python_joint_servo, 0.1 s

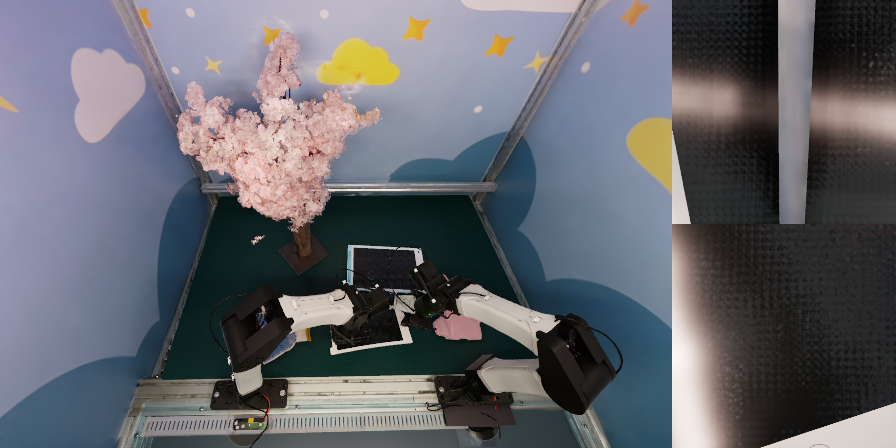R joints 31 76 39 -39 -15 -44, 189 -141 51, 8 33 -94, 97 -24 -1, 41. L joints -63 102 64 -52 1 -70, 136 34 33, 0 -1 -100, 12 -99 1, 5. Camera -127 86 892, 63 -2 -78, -2 -100 1
right.servo_j([0.544, 1.325, 0.686, -0.687, -0.261, -0.764])
right.gripper.move(0.041)
left.servo_j([-1.099, 1.781, 1.109, -0.905, 0.013, -1.215])
left.gripper.move(0.005)

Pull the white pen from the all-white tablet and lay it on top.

right.servo_j([0.514, 1.288, 0.717, -0.747, -0.281, -0.798])
right.gripper.move(0.042)
left.servo_j([-1.112, 1.812, 1.095, -0.867, 0.014, -1.233])
left.gripper.move(0.000)
